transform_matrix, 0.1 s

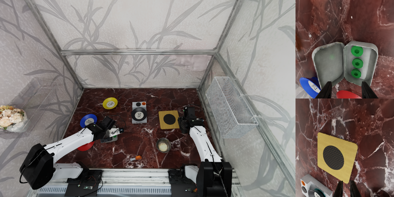R 296 -309 122, 48 -1 -88, -86 -22 -47, 13. L 247 201 72, 38 10 -92, -90 -21 -39, 43. Camera -107 -85 905, 63 1 -78, 1 -100 -1
right matrix: 0.190 -0.857 0.479 0.296 -0.976 -0.220 -0.007 -0.309 0.111 -0.466 -0.878 0.122; gripper: 0.013
left matrix: 0.235 -0.895 0.378 0.247 -0.972 -0.211 0.104 0.201 -0.013 -0.392 -0.920 0.072; gripper: 0.043

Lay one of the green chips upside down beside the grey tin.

right matrix: 0.190 -0.857 0.478 0.296 -0.976 -0.220 -0.007 -0.309 0.111 -0.465 -0.878 0.122; gripper: 0.014
left matrix: 0.217 -0.953 0.210 0.235 -0.975 -0.202 0.091 0.212 -0.044 -0.224 -0.974 0.067
